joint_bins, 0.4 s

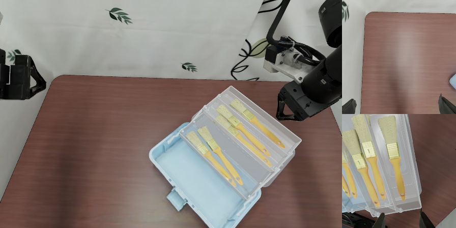R joints -2 94 96 -87 -2 -32, 299 -232 206, 10 5 -99, 52 -86 1, 36. L joints 13 78 98 -84 6 11, 277 281 297, 46 1 -89, 3 -100 0, 92. Camera 74 3 573, 49 2 -87, 4 -100 0

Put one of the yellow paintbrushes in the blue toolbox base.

136 141 121 134 133 116 70 128 128 128 128 128 128 255
